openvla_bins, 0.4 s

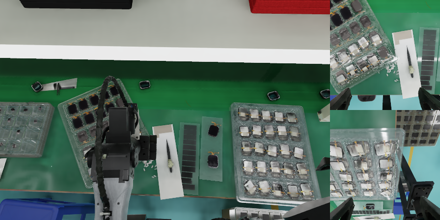R 462 220 649, -13 43 89, -6 89 -44, 93. L -88 99 660, 3 3 100, 100 3 -3, 93. Camera 836, -2 -44 -90

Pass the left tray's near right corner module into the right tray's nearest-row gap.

done
